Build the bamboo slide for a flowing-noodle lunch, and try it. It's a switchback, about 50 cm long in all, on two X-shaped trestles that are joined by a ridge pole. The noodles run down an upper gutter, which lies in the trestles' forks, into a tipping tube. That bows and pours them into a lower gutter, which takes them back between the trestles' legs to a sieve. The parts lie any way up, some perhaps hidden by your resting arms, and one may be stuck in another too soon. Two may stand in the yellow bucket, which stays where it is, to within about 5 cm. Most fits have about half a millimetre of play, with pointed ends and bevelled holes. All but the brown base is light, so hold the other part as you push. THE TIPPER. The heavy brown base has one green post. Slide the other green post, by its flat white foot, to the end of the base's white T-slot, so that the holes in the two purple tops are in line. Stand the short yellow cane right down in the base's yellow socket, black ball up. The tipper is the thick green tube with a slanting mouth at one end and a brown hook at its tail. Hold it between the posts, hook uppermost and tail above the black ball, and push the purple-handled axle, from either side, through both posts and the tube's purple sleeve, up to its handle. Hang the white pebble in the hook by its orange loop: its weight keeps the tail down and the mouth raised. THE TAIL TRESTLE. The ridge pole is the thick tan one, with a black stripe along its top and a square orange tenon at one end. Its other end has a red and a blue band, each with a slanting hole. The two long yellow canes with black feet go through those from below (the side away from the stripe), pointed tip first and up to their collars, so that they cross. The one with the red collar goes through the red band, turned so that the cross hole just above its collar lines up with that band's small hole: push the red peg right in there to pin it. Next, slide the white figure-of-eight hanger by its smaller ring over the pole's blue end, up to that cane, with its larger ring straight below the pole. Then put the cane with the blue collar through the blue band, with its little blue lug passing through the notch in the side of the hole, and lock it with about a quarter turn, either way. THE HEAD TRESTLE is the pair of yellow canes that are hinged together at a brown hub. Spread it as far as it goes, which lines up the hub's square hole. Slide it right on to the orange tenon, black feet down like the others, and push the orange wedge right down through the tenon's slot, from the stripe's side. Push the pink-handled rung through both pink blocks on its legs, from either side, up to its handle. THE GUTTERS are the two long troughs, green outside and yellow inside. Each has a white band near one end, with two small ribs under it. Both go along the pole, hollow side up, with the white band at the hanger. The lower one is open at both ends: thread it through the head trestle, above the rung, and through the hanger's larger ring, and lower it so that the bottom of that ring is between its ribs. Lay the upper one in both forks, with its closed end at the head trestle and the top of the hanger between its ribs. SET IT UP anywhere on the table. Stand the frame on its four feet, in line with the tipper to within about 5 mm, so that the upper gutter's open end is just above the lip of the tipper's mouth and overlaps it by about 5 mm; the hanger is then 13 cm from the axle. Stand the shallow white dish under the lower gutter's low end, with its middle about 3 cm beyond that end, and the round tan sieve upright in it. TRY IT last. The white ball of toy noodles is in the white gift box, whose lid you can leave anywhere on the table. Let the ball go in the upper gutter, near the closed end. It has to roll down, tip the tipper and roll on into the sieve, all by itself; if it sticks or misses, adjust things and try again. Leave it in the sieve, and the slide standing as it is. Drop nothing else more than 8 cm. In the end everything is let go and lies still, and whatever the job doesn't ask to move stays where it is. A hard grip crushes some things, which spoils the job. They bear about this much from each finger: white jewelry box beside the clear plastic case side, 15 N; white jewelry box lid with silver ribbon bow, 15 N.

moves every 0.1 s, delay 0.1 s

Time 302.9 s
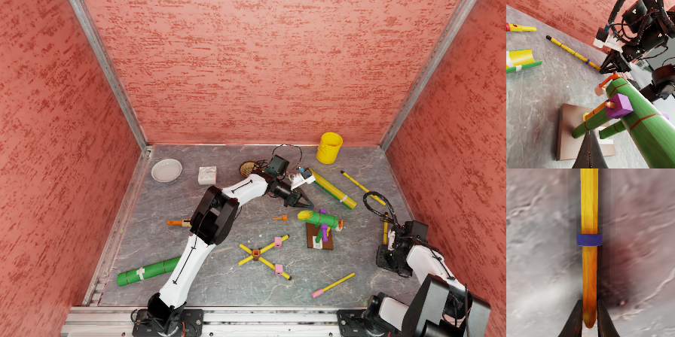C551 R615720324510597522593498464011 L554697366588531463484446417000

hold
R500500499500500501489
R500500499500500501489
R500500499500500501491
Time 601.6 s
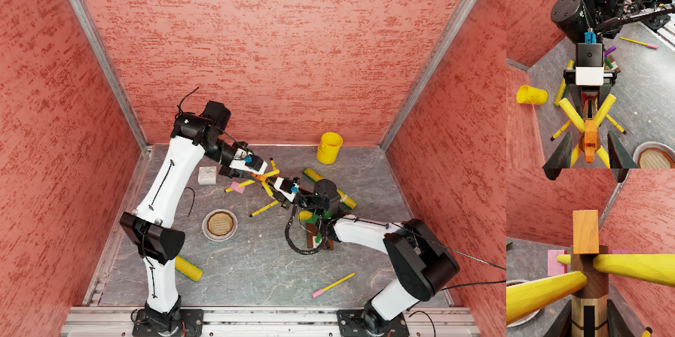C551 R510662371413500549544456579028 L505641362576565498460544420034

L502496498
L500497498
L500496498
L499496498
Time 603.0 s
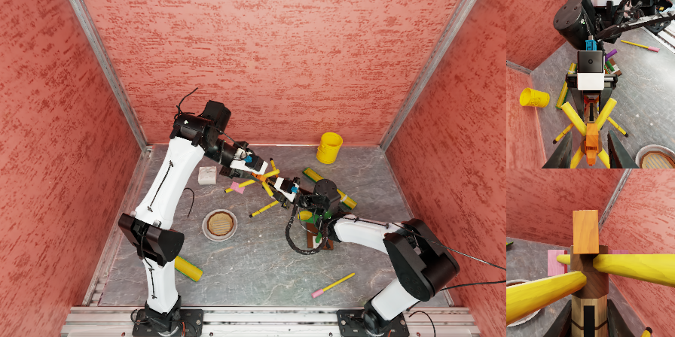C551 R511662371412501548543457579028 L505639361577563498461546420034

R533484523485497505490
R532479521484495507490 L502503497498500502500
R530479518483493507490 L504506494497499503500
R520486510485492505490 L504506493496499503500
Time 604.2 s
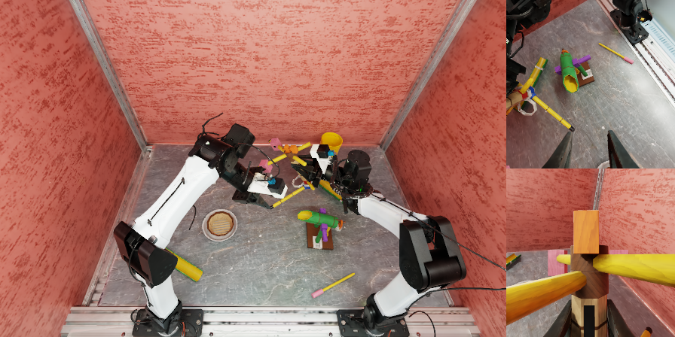C551 R533654386410505544543485589028 L513653343565575490463519409034

R499502501496499500490 L517529495496485511500
L519529498498484511500
L520530498498484510500
L523529497499484509500
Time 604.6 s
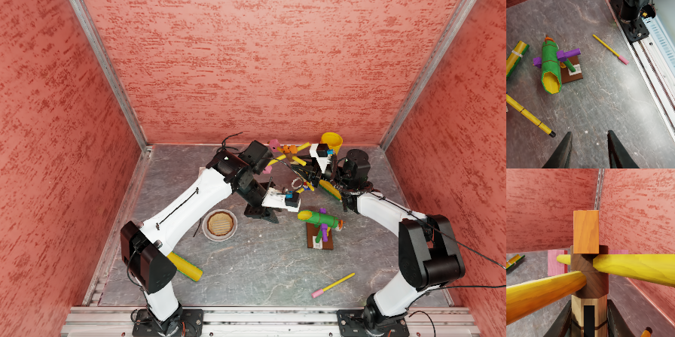C551 R533655386410506543542488590028 L519662338558581489470509405034

L524530498500483508500
L525531498500482508500
L525532497501482508500
L526532497502481507500
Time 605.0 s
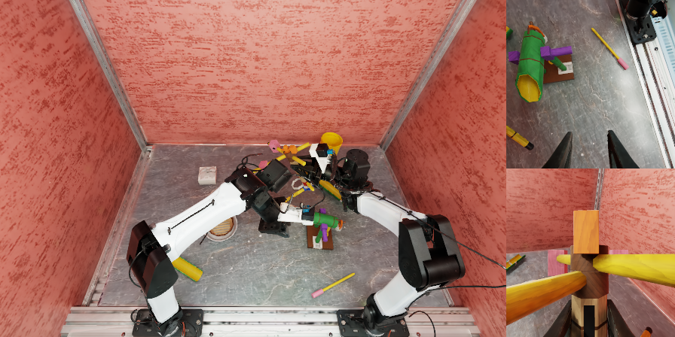C551 R533655386410506543542489590028 L526672332552585492480503402034

L526534496502481507500
L525537495502481506500
L526538494502480506500
L525538493502480505500
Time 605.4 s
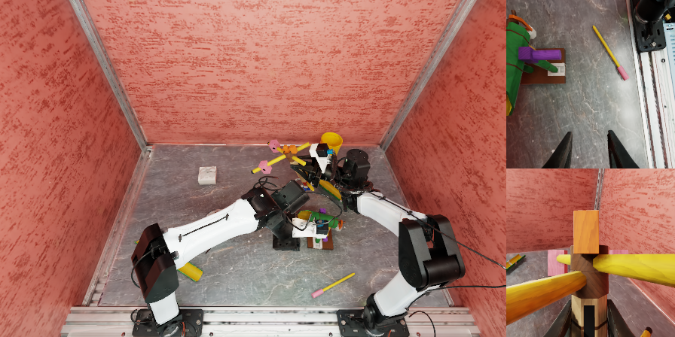C551 R533655386410506543542489590028 L533680324547588497493501400034

L524537491503479504500
L523537489503479503500
L522535489504479502500
L521534488504479501500
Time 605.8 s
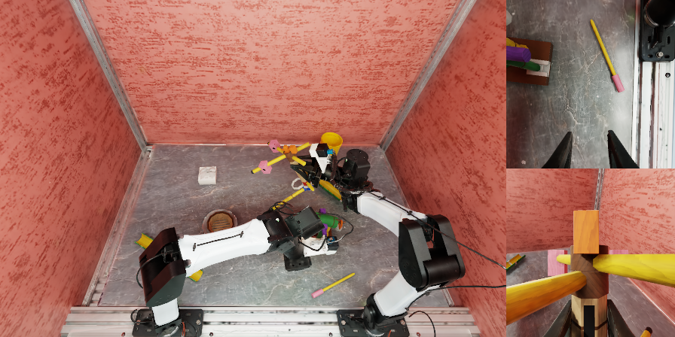C551 R533655386410506543542489590028 L539690316543590503507500400034

L520534487504478500500
L518531488504479499500
L515528490505480498500
L512523495505482497500
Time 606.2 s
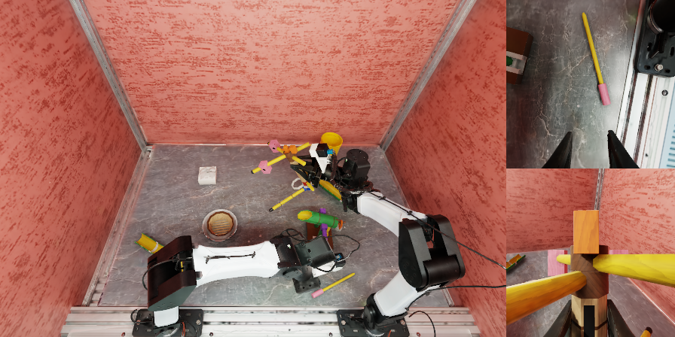C551 R533655386410506543542489590028 L543700305541591509523499403034

L510519498505484497500
L509514504505488497500
L508513505505489498500
L507514504505491499500
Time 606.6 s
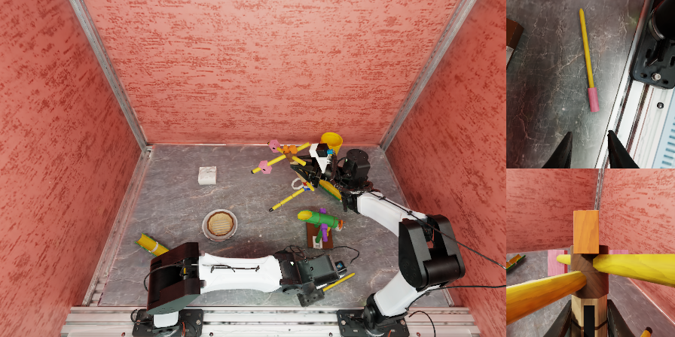C551 R533655386410506543542489590028 L545703301543590513532499405034

L506515502505492500500
L504516502505493500500
L503515503505493500500
L503515504505492500500
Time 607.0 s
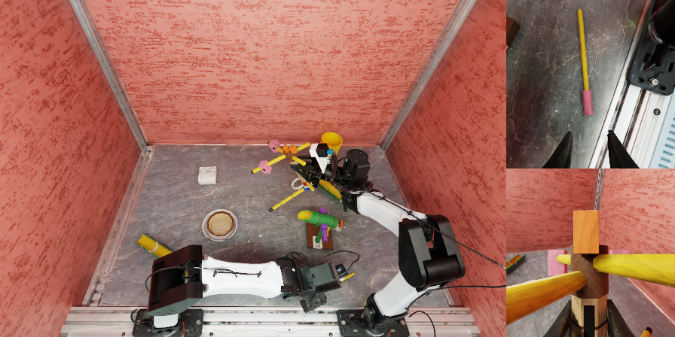C551 R533655386410506543542489590028 L546704299543589515536498407034

L505513504505493500500
L504512505505494500500
L503511507505495501500
L502510509505496501500
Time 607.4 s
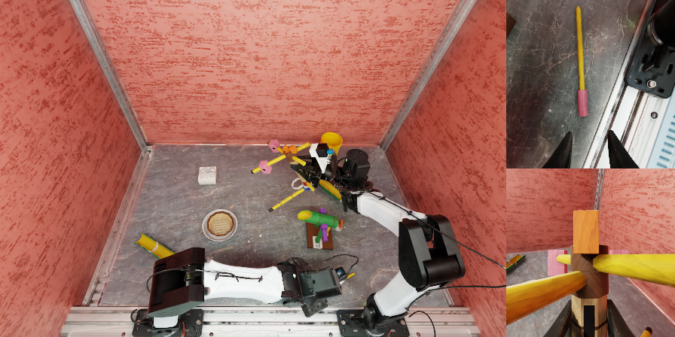C551 R533655386410506543542489590028 L546706297544588516539497408034

L501509510505496501500
L501509510505497502500
L501509510505497502500
L501508508505497502500
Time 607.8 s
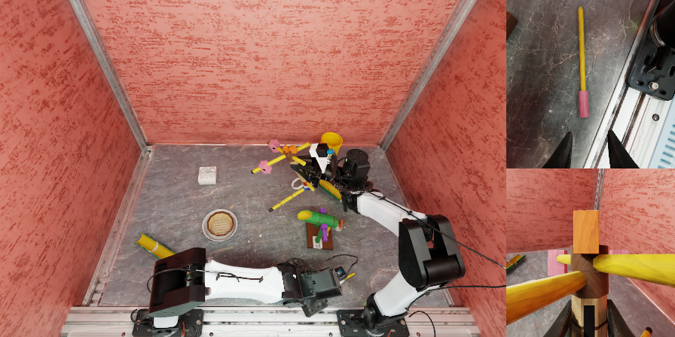C551 R533655386410506543542489590028 L546707298543588518540498409034

L501504506504498501500
L502500503
L502498501
L501498499
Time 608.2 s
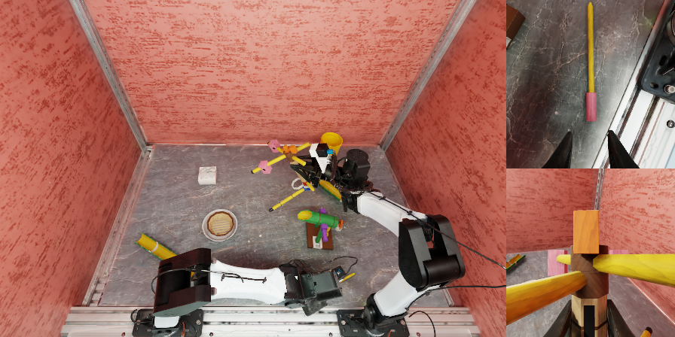C551 R533655386410506543542489590028 L546708300541588522542503409034

L501499499
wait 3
L504507502
L508516505499500499500
L508515505
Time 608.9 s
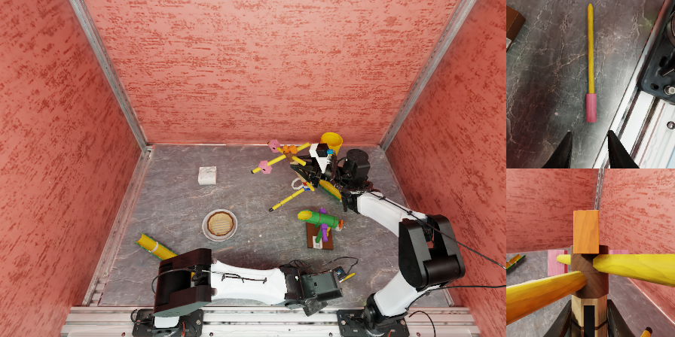C551 R533655386410506543542489590028 L547709300541588522542503409034

L508516504
L508514504
L508514504
L505511504
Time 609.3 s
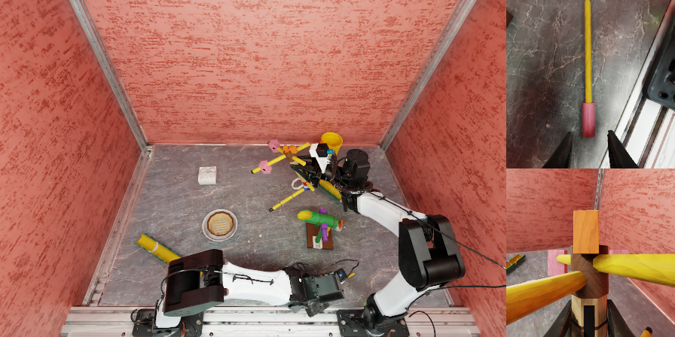C551 R533655386410506543542489590028 L549714300542588522542503409034

L505509504499500499500
L505507504
L505509504
L504510505
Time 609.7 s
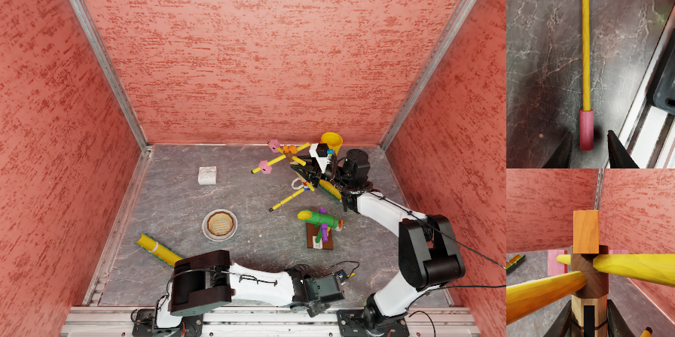C551 R533655386410506543542489590028 L551717300542588522542503410034

L504509505
L505508505499499499500
L504505504
L503502504
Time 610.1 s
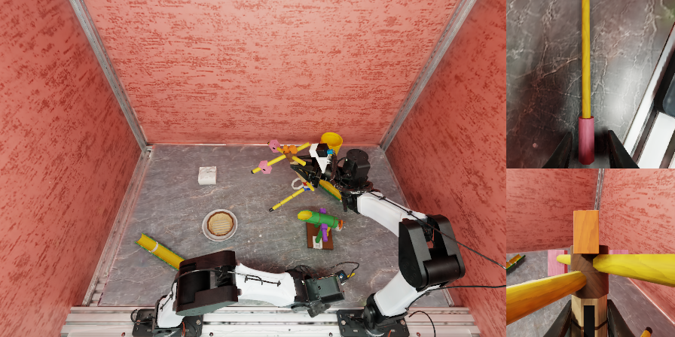C551 R533655386410506543542489590028 L552721301542588523543503410034

L502500504499500498485
L502500504499500499485
L501500504499500499491
L500501503
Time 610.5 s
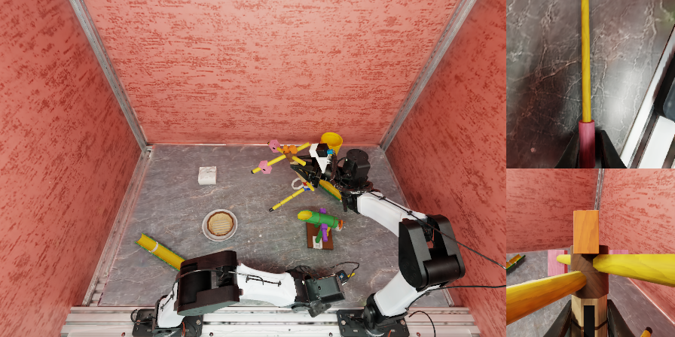C551 R533655386410506543542489590028 L552721301543588523543503410020

L500501502
hold
L500501500500500500493
L499501499500500501493
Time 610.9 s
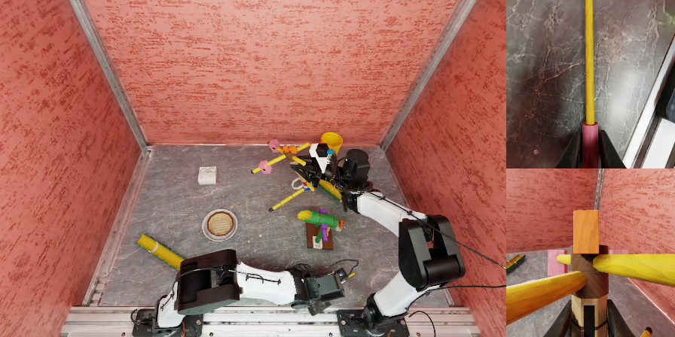C551 R533655386410506543542489590028 L553721302543587522543501410018

hold
hold
hold
hold
L499501500500500501486
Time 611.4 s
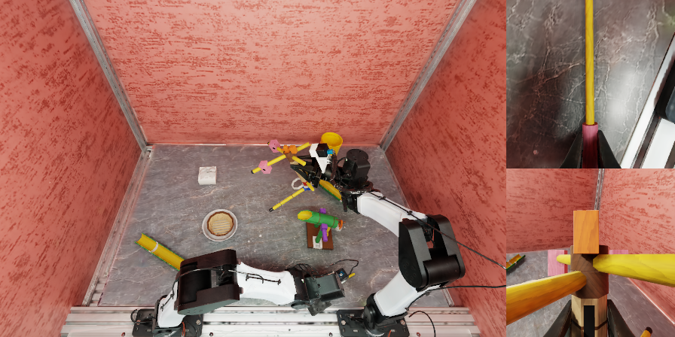C551 R533655386410506543542489590028 L553721302543587522543501410014

L499501500500500501486
L499501500500500501487
hold
hold
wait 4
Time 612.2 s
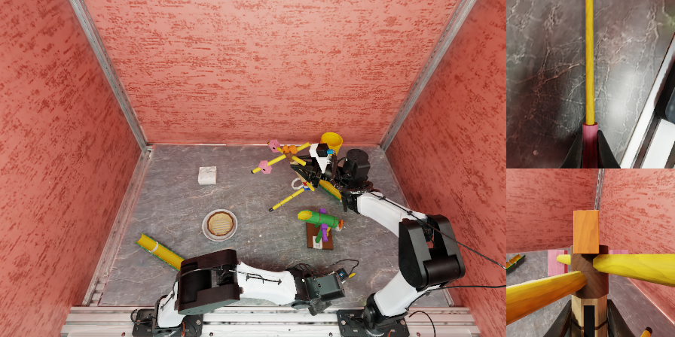C551 R533655386410506543542489590028 L553720302543588522543501410013

hold
hold
L498501500
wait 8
R501505508498499499490 L499492500
R503510516496498498490 L499483500500501500490
R503516523493496497490 L499474500
R505530528488495496490 L499466500
R510544520483495495490 L499453500501503497490
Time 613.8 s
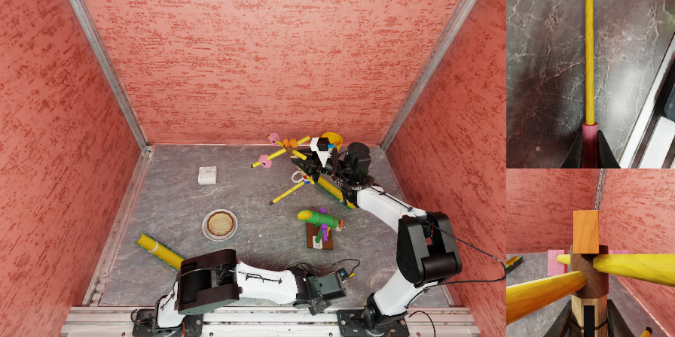C551 R533651390409505541540485590028 L552719302540589522543503410014

R513551510481494495490 L501441501502505494490
R511544501484495496490 L507442501502505492490
R512540493486494498490 L509438503503506490490
R513539487487494498490 L507439504503506490490
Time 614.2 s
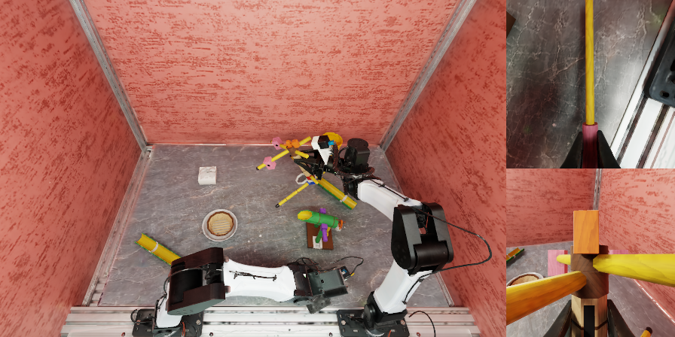C551 R537658395409512539538492592028 L549711301538590521540505408014

R515540480487495499490 L502442505503505491490
R515543474487495499490 L501443506502504491490
R513538470487496500490 L500443509503502491490
R511526470491495501490 L497444510503500491490
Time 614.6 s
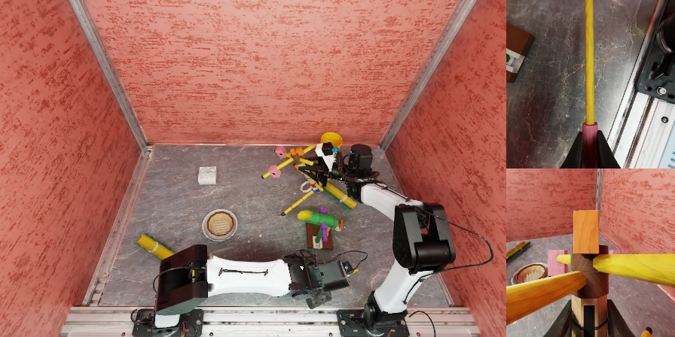C551 R541667391408516536536498593028 L548700302540589521536506407014

R507514477494496501490 L490444515503496492490
R503510484495496501490 L485443520503493492490
R500510489495496501490 L487448520503493493490
R500513490494496501490 L483452523504489493490
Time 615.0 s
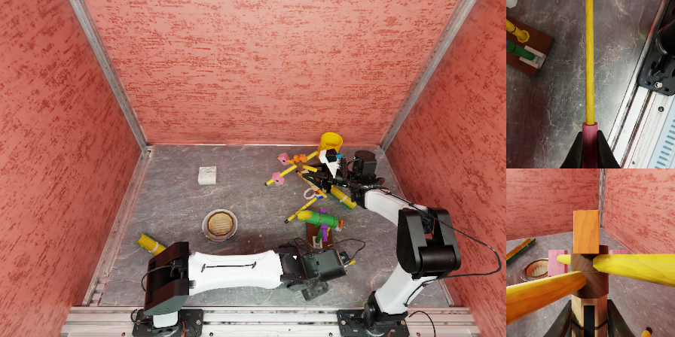C551 R544668387408516535535499594028 L543690306539589523539507408014

R500513490494497501490 L478455525504486494490
R500513490494497501490 L473456527503483495490
R500512492494498501490 L481460523503486494490
R500508495495498500490 L480459522504485493490
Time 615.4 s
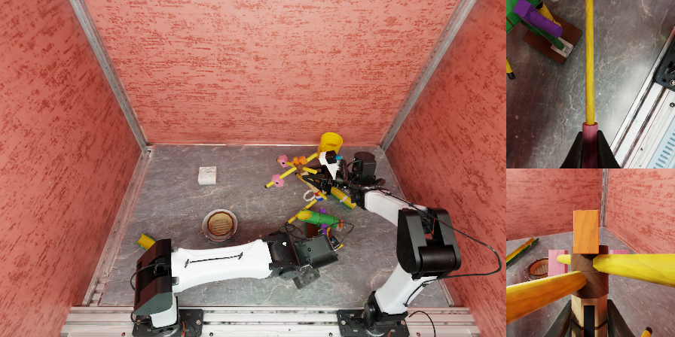C551 R543670385407517533533501594028 L534683314533590529550509414014

R501505498497499500490 L476461522504484494490
R501504499 L471460524504483494490
R500502500 L469460527505480494490
L467462528506478494490
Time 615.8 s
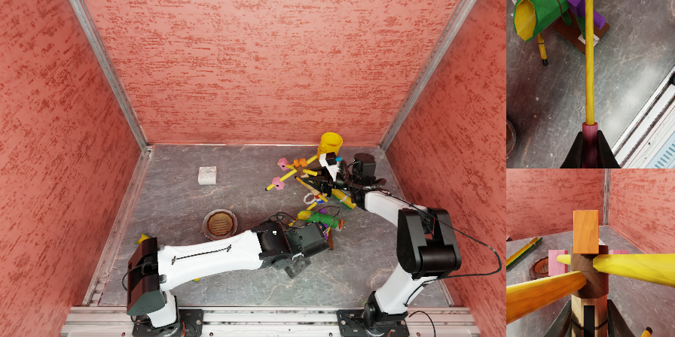C551 R544671384407517531533504594028 L527678318527591533560511421013

L468471528506475495490
L469479529506473495490
L471486530506471495490
L474488528507472495490
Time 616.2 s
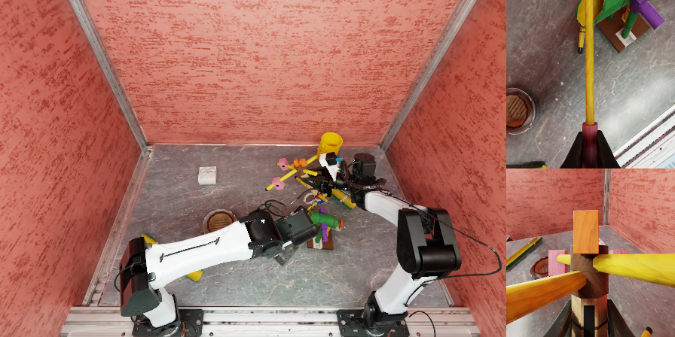C551 R544671384407517531533504594028 L517675325516590540576515437014

L481489522507478495490
L484491519507481496490
L486493517506484496490
L486494517506485496490
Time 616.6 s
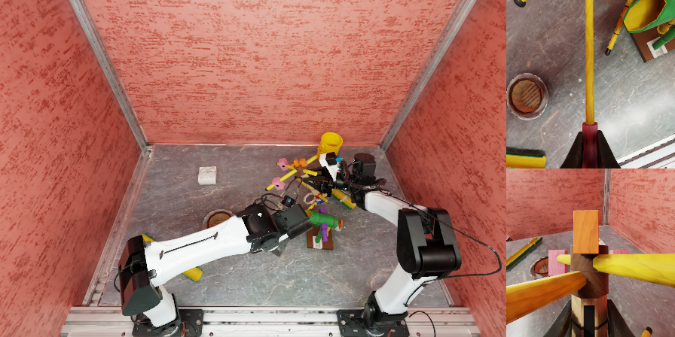C551 R544671384407517531533504594028 L511675331507589545587517454014

L487495516506486497490
L491495512506489497490
L495494512505492497490
L498495513505494497490
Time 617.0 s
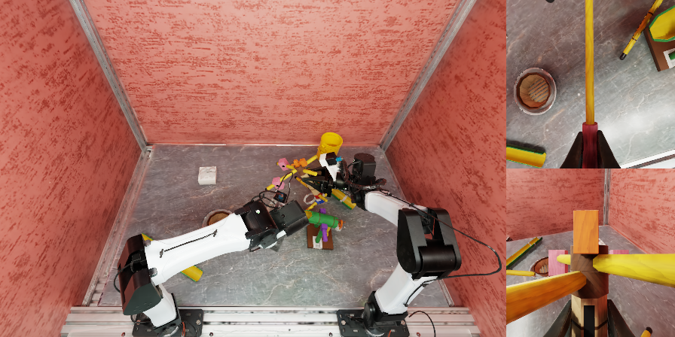C551 R544671384407517531533504594028 L507675334502588547592518464014

L499495515504495497490
L501495516505496497490
L503494515505497497490
L504492512505498496490
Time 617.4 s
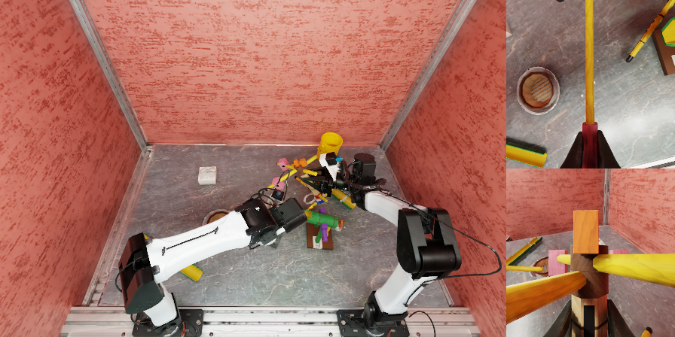C551 R544671384407517531533504594028 L506676336499588547593519467014

L505490511505498496490
L506489510505498495490
L506489510505498495490
L506489509506499495490
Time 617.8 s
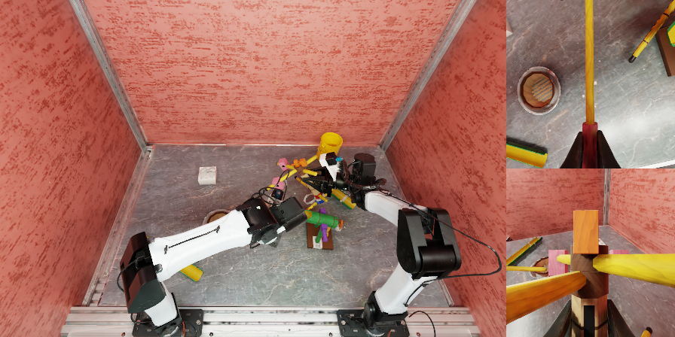C551 R544671384407517531533504594028 L506677336498588547593519468014

L506488509506499495490
L505489508505499495490
L504490506504499496490
L502492504503499497490
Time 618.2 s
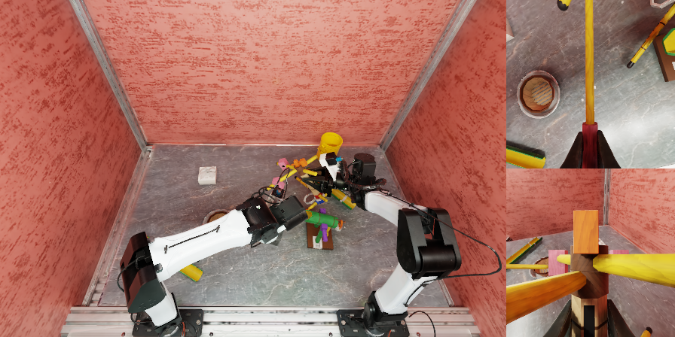C551 R544671384407517531533504594028 L507676338500587549593518469014

L501494501
L500496500
L499497499
L499497498
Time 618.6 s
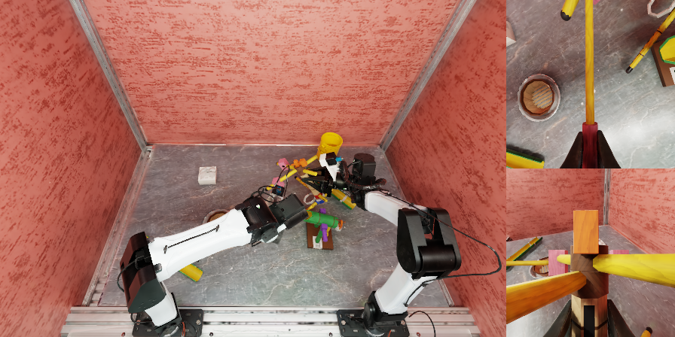C551 R544671384407517531533504594028 L507675339500586551594518470014

L499498498
L499498499
hold
hold
L500502499
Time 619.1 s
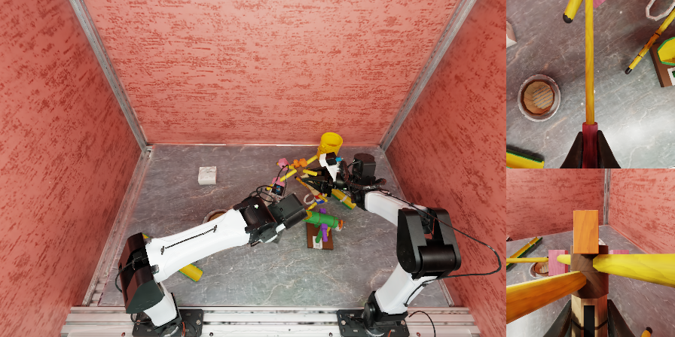C551 R544671384407517532533504594028 L507674339501586552594517470014

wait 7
L501501498498500501490
L503500497497499501490
L504499497496499501490
L505500497495499502490
L504505496495499503490
L503509496495500503490
